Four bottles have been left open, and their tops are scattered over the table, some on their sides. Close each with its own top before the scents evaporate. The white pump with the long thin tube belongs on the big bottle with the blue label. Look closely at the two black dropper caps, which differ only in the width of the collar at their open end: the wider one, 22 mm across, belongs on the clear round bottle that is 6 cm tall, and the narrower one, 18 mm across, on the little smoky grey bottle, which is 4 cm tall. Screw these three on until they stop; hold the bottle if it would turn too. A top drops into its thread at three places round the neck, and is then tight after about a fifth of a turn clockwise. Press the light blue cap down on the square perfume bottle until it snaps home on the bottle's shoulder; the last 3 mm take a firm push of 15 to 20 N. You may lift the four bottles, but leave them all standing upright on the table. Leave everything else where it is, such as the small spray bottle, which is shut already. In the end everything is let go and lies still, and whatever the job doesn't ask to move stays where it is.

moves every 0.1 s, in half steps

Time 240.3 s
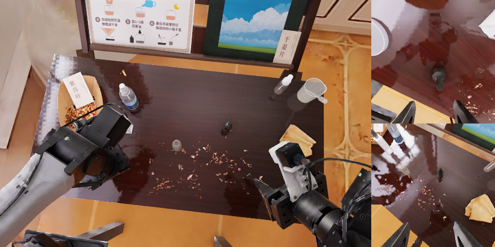C575 R544642264465576555587505548059 L460675268501600497585501553051

R505476519515496495500 L502512514
R505476515513496496500 L502510510
R502478512510496498500 L500506510503500504500
R500480510508498499500 L500500512
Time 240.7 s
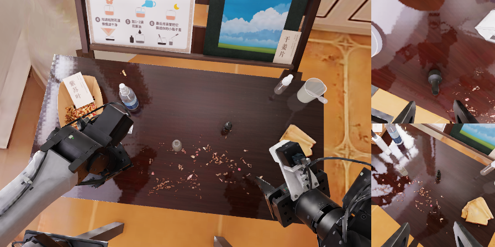C575 R545641265466575557587502549059 L461676269501600497585500553051

R499482508508498501500 L498498511
R499484508506498501500 L495498509
R499484508506498501500 L495498509
R499484508506498501500 L495496509
R499484508506498501500 L495496509
R499484508506498501500 L495496509
R499484508506498501500 L495496509
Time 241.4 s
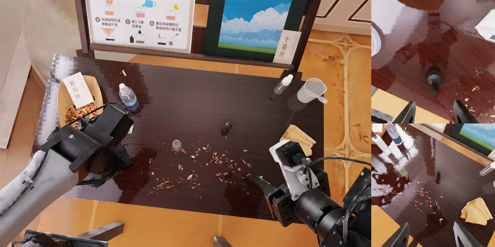C575 R545640265466575557587501550059 L461676269502600497585500553051

R499484508506498501500 L495496509
R499486506 L497496509
R501492504 L497496507
L495498505
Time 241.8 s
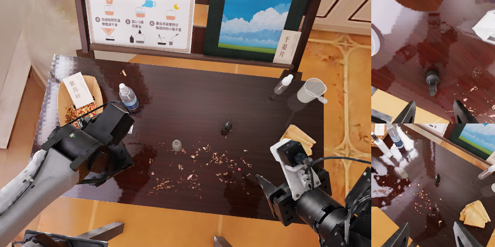C575 R545639266465573559586500551059 L462676270502600497585500553051

L493498505
L493498505
L493498505
L494498503
L494498503
L494498503
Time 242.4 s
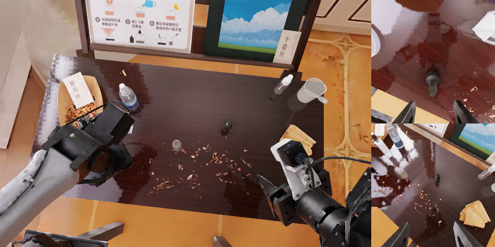C575 R545639266465573559586501551059 L462676270501600498585500553051

L494498503
L494498503
L494500503
L496500501
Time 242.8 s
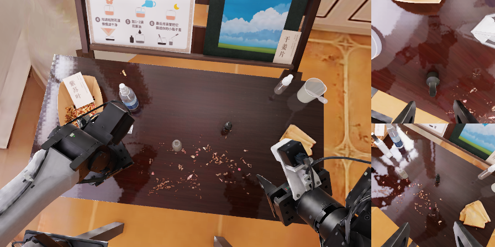C575 R545639266465573559586501550059 L461676271500600499585500553051

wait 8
L495510497
L493518497
L491536497
L493550495496502503500
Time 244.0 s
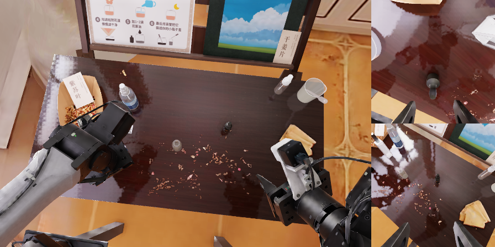C575 R545639266465573559586501550059 L461677271499600498585502553051

L491558495
L494546499498502500500
L496538501
L496534503
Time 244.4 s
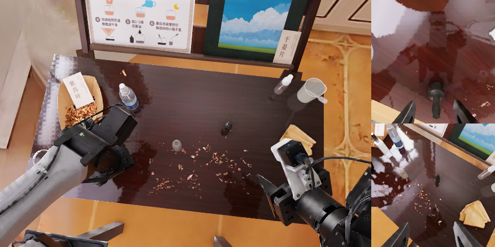C575 R545639266465573559586501550059 L460683270498600496584504553051

L496534501
L496534499
L496530499
L500522500504502497500
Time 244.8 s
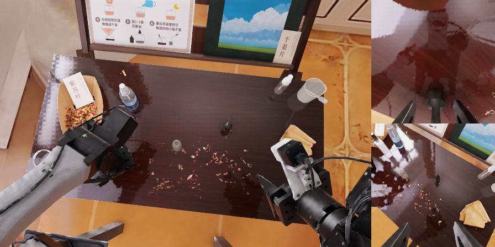C575 R545639266465573559586501550059 L460686270498600496584503553051

L503512504508502497500
L503510504506502497500
L500510500
L498510498
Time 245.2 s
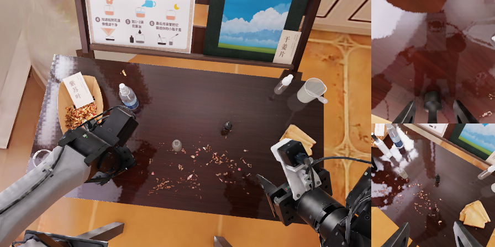C575 R545639266465573559586501550059 L461686271499600498585502553051

L497510496
L497510496
L499508496
L500504498
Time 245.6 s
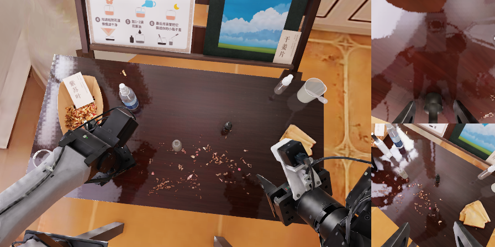C575 R545639266465573559586501550059 L461687271499600498585502553051

L499504496
L497504496
L497506496
L497506496
L497504496
L497504496
L499504496
L499504496
L497504496
L497504496502500498494
L497504496502500498494
L499504496502500498488
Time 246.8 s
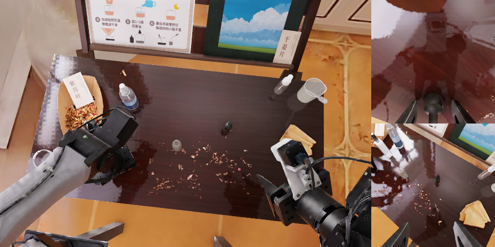C575 R545639266465573559586501550059 L461687271499600498585502553043

L500504498502500498488
L500504498502500498488
L499504496502502498488
L499504496502502498488
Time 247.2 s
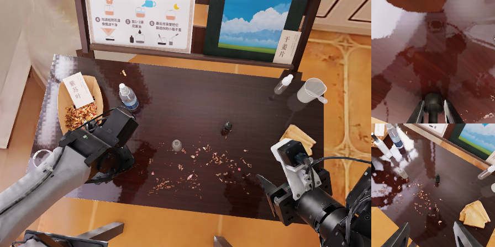C575 R545639266465573559586501550059 L461687271499600498585502553025

L499504496502500498488
L499504496502500498488
L499504496502500498488
L499504496502502498494
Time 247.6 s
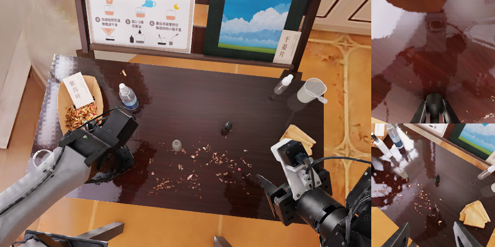C575 R545639266465573559586501550059 L461687271499600498585502553022

L499504496502502498494
L499484496502500498494
L499466496502500498504
L503430495
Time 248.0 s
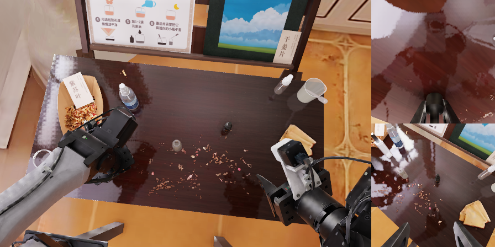C575 R545639266465573559586501550059 L461686271499600498585501553022

L505394495502498498500
L525388502500488500500
L534400498494480503500
L550432494489470506500
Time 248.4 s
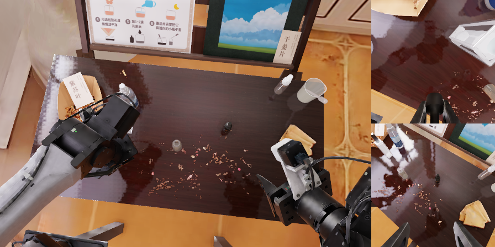C575 R545639266465573559586501550059 L467669276503600504582495557022

L558458494485462507500
L550478494485462509500
L552478497487458506500
L559472502491456506500
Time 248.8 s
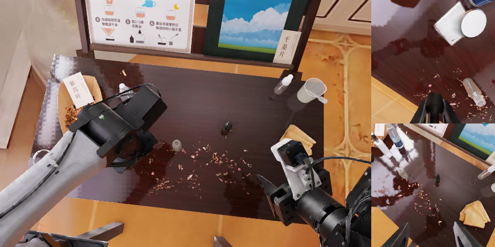C575 R545639266465573559586501550059 L478665278502600501572498570022

L558472505492460503500
L560474504493458505500
L557474503491456506500
L553476501491460506500
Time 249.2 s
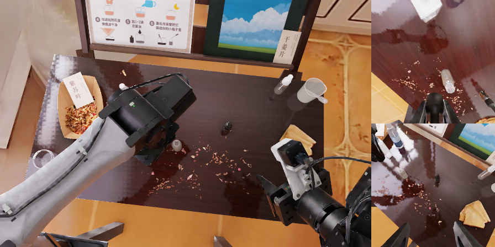C575 R545639266465573559586501550059 L490660283503600502558496582022

L553480501491460506500
L544486497489462508500
L536492496489468508500
L520510489489474508500
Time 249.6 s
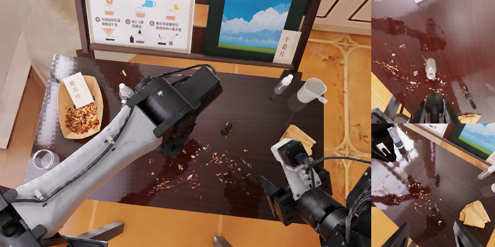C575 R545639266465573559586501550059 L500658286504600502544496590022

L506524485489480508500
L499522484489486508500
L500526488493492505500
L502528489494496503500
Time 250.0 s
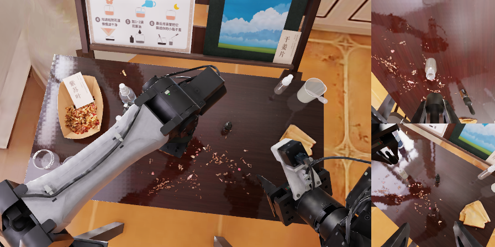C575 R545639266465573559586501550059 L500660286502600501538498592022

L505530491
L509530494
L512528498500500498500
L505528495498500500500
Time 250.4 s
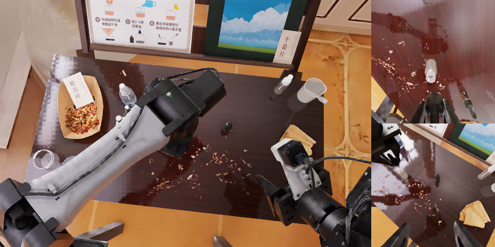C575 R545639266465573559586501550059 L500663286502600501538499593022

L497528492
L497520492496502503500
L499514494
L501506496
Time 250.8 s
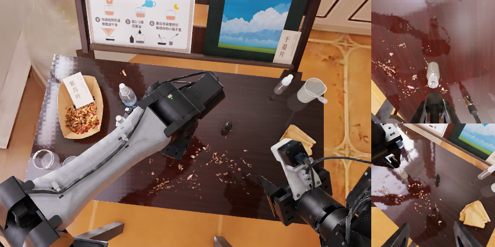C575 R545639266465573559586500550059 L500665285501600500538500593022

L501506496
L501506496
L501506496
L501506496
L501506496
L501506496
L501506496
L501506496
L499506496
L500506498
L500504500
hold
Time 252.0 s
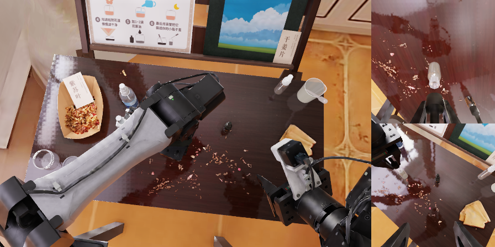C575 R545639266465573559586500550059 L500665285501600499538500592022

hold
L498504502
L497504505500498498500
L495508505
L495508505
L497506505
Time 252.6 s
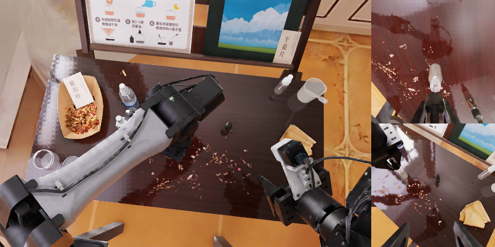C575 R545639266465573559586500550059 L499667284500600499538501592022

L499504504
L499506504
L499506504
L501506504
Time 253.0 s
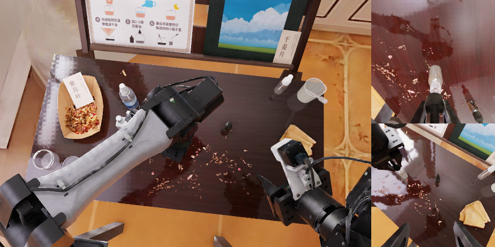C575 R545639266465573559586500550059 L499669284500600499538501592022

L501506504
L499506504
L499506504
L499508504
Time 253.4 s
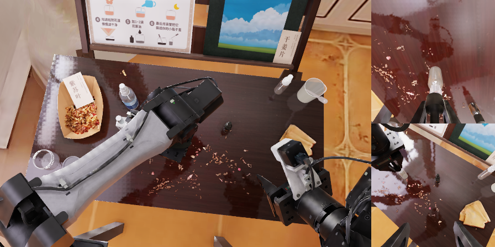C575 R545639266465573559586500550059 L499670284500600499538501592022

L501510504
L499514504
L501516504
L501512504
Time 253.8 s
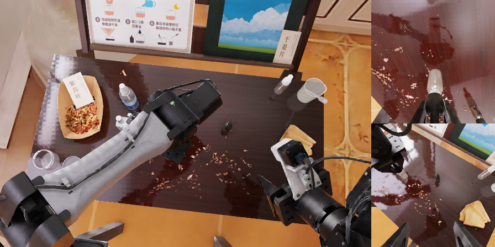C575 R545639266465573559586500550059 L499672284500600499538500592022

L501508506
L501508506
L499506504
L498506502
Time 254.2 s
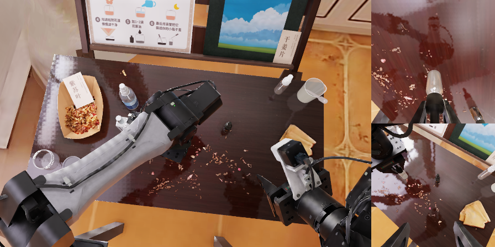C575 R545639266465573559586500550059 L500673284501600500538500592022

hold
hold
hold
hold
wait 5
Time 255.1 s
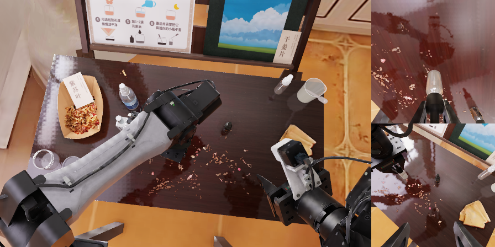C575 R545639266465573559586500550059 L500673284501600499538500592022

L496512499498500502506
L493520497497500505500
L491526495495500507500
L491526495495500507500
L491526495495500507500
L491526495495500507500
L491526495495522507500
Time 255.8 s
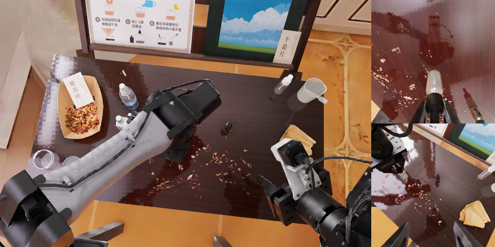C575 R545639266465573559586500550059 L500673285502600499539500592022

L491526495495542507500
L491526495495560507500
L491526495495570507500
L491526495495574507500
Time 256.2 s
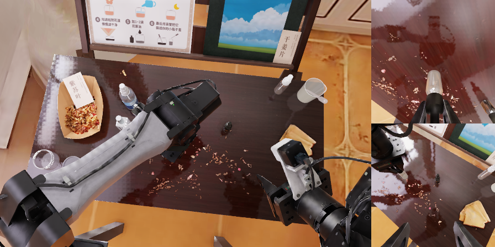C575 R545639266465573559586500550059 L500673284501600499562500579022

L491526495495576507500
L491526495495578507500
L491526495495578507500
L493526495495580505500
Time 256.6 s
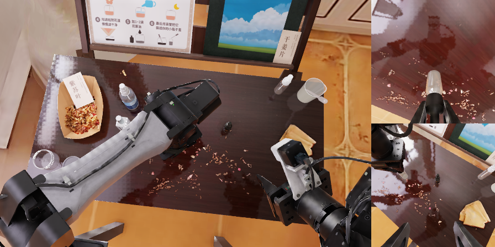C575 R545639266465573559586500550059 L499674284501600499586500551022

L493526495495580505500
L493526495495580507500
L491526493495580507500
L491526493495580507500
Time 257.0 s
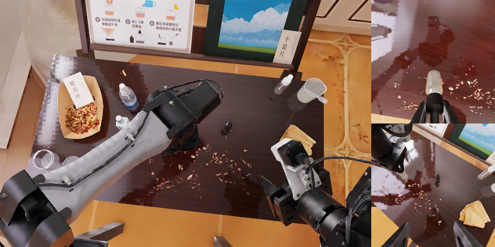C575 R545639266465573559586500550059 L499674284500600499599500516022

L493526493495580507500
L493526493495578507500
L493518495495578505500
L500500500500500500500
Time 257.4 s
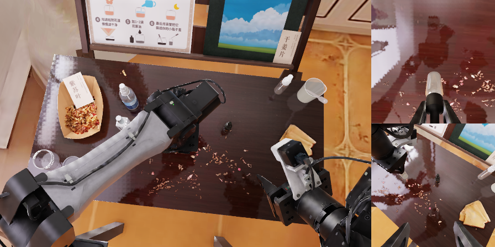C575 R545639266465573559586500550059 L499675284500600499600500491022

L500500500500500500500
L500500500500486500500
L500500498500492500500
L500500498500494500500
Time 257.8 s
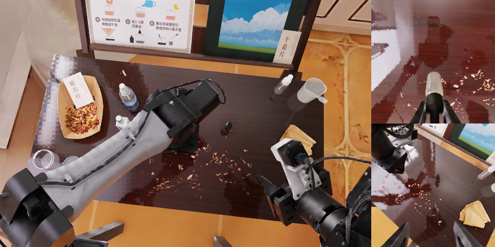C575 R545639266465573559586500550059 L499675284500600499600500492022

hold
L500500500500498500500
L500500500500500500500
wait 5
L498504498498500500522
L498506498498500502522
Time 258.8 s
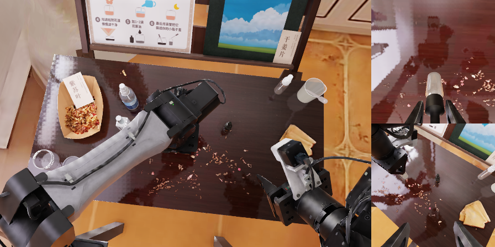C575 R545639266465573559586500550059 L499675284500600498600500492036

L500502498500516502514
L504496499502532500500
L504492501502544498500
L505490503502552498500
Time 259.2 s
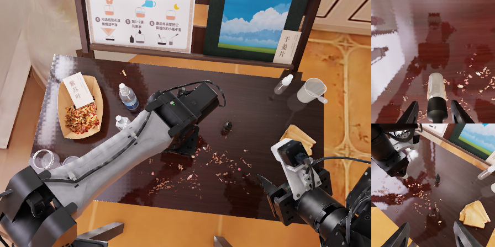C575 R545639266465573559586500550059 L498677284499600497598501479043

L507488503504554497500
L507486503504556497500
L507486503504556497500
L507486503504558497500
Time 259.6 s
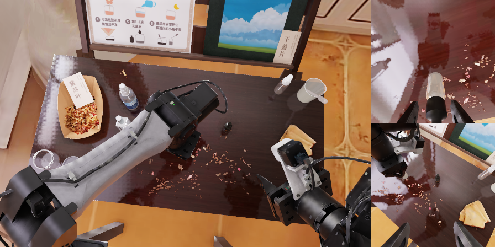C575 R545639266465573559586500550059 L498677284499600498589500455043

L507486505504558497500
L507484505504558497500
L507484505504558497500
L507484505504558497500
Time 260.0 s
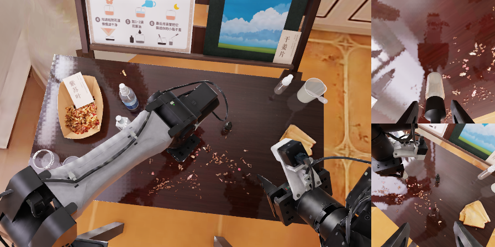C575 R545639266465573559586500550059 L498677284498600498574500432043

L507482505504558497500
L509482505505558495500
L509482505505558495500
L509480507505558495500
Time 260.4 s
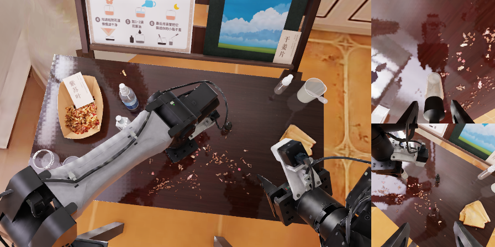C575 R545639266465573559586500550059 L498677284498600498553499415043

L509480505506558497500
L507480507506558497500
L507480507506558497500
L509478507505558495500
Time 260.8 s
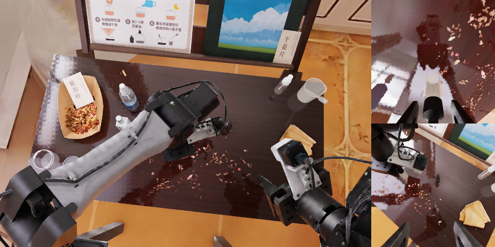C575 R545639266465573559586500550059 L497677284499600499528499404043

L509478507505558495500
L509478507505558495500
L510476509508558497500
L510476509508558497500
